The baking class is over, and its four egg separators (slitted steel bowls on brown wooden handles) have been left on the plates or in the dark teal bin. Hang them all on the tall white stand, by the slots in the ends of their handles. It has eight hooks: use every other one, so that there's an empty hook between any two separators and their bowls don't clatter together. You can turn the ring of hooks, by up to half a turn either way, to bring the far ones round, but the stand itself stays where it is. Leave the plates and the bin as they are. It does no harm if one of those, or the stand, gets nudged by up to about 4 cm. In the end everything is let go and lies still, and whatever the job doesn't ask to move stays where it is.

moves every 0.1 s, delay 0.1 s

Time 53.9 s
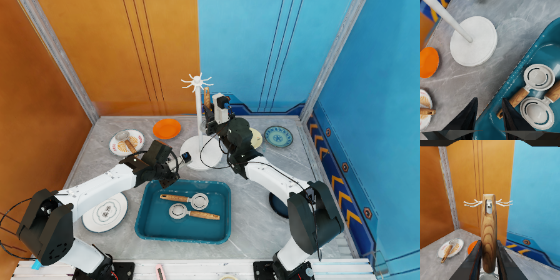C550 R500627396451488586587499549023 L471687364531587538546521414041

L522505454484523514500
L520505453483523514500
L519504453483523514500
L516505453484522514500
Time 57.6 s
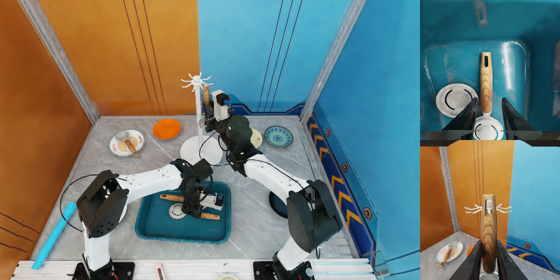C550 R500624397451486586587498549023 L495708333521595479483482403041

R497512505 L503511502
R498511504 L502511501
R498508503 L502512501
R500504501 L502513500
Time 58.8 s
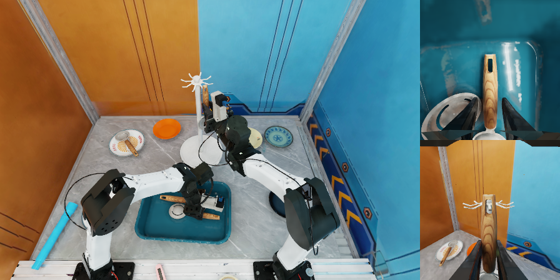C550 R499627398451487586587498549023 L496713333523595480483483403041

L499504500
L499503499
L499502499
L498502499
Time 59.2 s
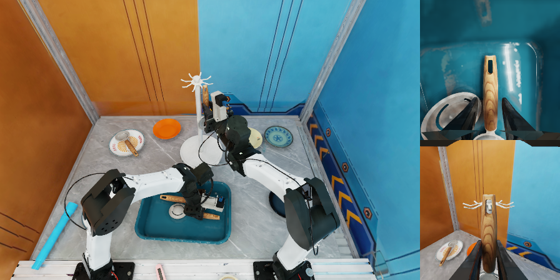C550 R499627398451487586587498549023 L497713333524595479483483403041

L498502499
L498502499
L499502499
L499502499
L498502499
L498502499
L498502499
L499502499
L498502499499500501495
L499502499499500501495
L499501499499500501490
L499501498499500501490
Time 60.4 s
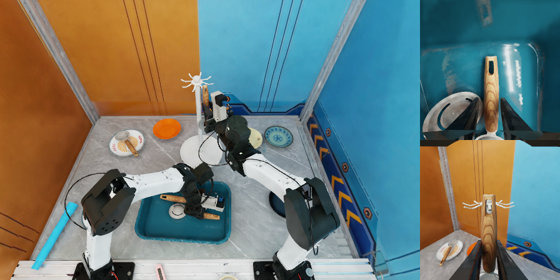C550 R499627398451487586587498549023 L497713334525595480483484403033

L498501498499500501490
L497501498499500501490
L497501498499499501490
L497501498499500501490
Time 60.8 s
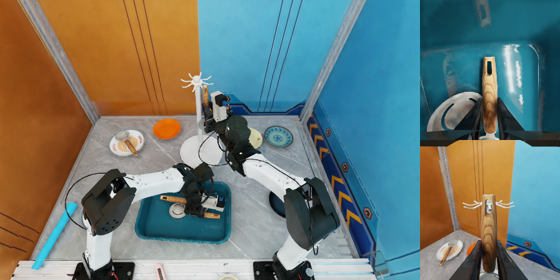C550 R499627398451488586587498549023 L497714334525595480483484403024

L497501498499500501495
L497500498499500501495
R499501504 L497490498499500501495
R497502508 L496479499499500501505
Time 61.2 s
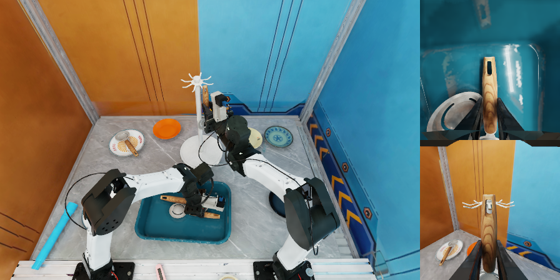C550 R499627398451488586587498549023 L497714334525595480483484403023

R496504510 L495464500
R495501511 L496450503
R496498509 L502445508503500497500
R497499507 L504441520507496490500
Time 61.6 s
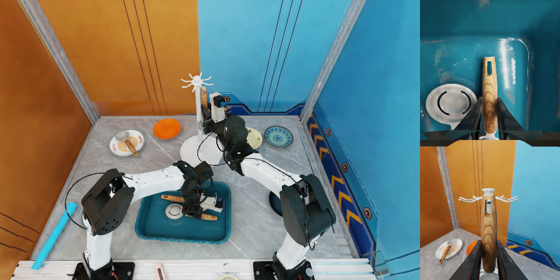C550 R497630400451489586587498550023 L495709332519595475485477404023

R498500506 L502439529509492485500
R499500505 L503442530510492483500
R499500504501500500517 L505442537512489479500
R499500504500500500517 L508443539513488476500
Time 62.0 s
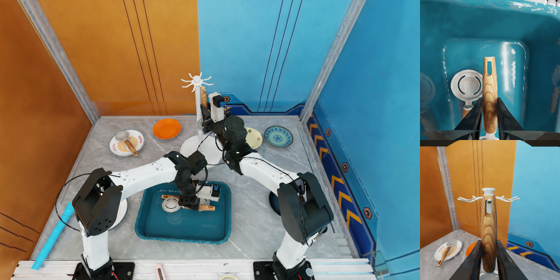C550 R497631401451488586587498550028 L491701338527594479492480402023

R500499503500500500511 L507442544514486474500
R501496501 L506442547515485472500
R506495493 L506441547517485471500
R510495485 L506440547518486471500
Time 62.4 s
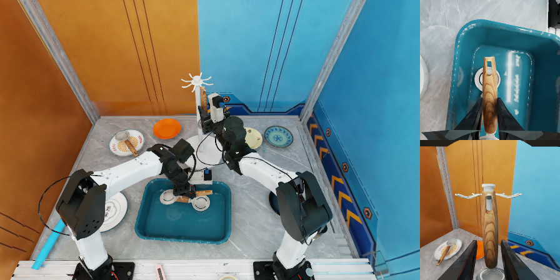C550 R497632401451489586587498550039 L488693349545589490506486401024

R518495474 L506438546519487472500
R526486463503500502500 L506436546520488472500
R526476466505500503500 L507441539519491476500
R534474481506500503500 L506440536519491477500
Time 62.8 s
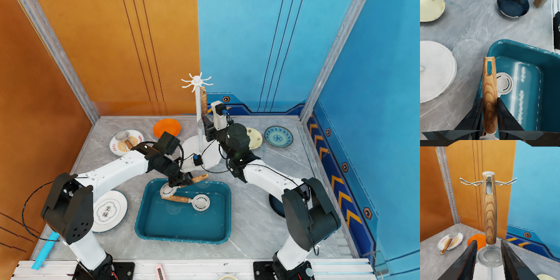C550 R502635393450492587587498550039 L485686359560580504519491402024

R540480497505500503500 L504438536519492477500
R543490504503500502500 L502437535520492477500
R528492501502498502500 L499430540522490475500
R511487494503496502500 L497425541524489473500
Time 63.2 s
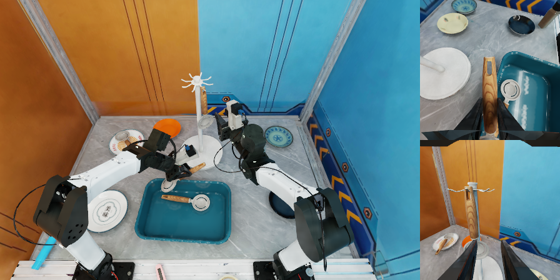C550 R515635396454492588589498546039 L482682367568572515528493404024

R500482490504496503500 L500430533522492478500
R499482490504497503500 L504436525520496482500
R501483491504498503500 L503431526522496481500
R502484492504498502500 L497425531524493478500
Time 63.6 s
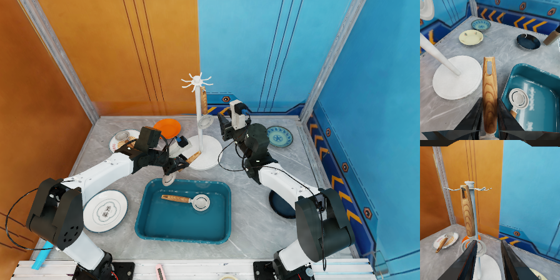C550 R515634395451491587587498549039 L480676373575562525536494407024

R501486493504499502500 L495429528523494480500
R501491496 L498432522522496484500
R501497499 L498425522524496482500
L494419526525493479500
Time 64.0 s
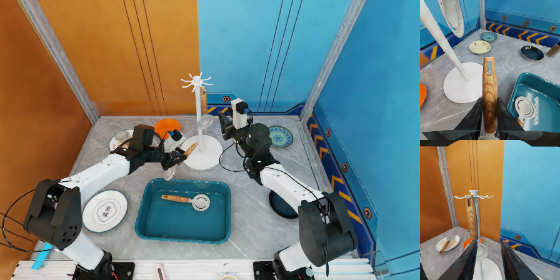C550 R515630393450487586587498550039 L477672378578552533542495409024

L493423523524494481500
L496428517523496485500
L501433510522499488500
L496426513524497485500
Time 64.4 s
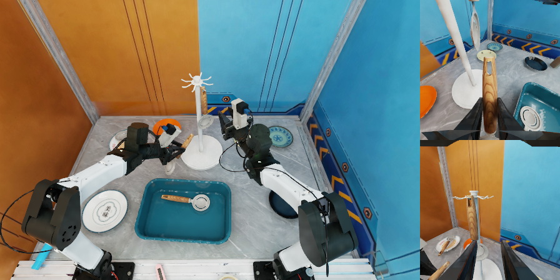C550 R515630393450487586587498550039 L475667383581543541547495412024

R501502501 L490417520526494480500
L490419518525494482500
R500502501 L494425513524496486500
L499432506522499489500
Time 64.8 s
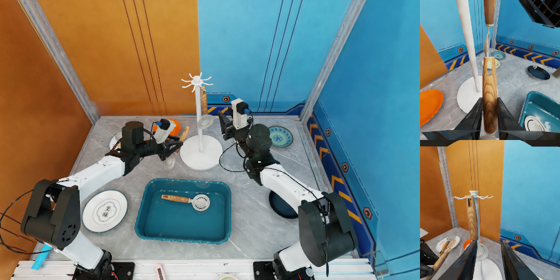C550 R515630393450487586587498550039 L472661388582532548552494415024

L495425509524497485500
L494428508523497487500
L489419514526494483500
L492426510524496486500
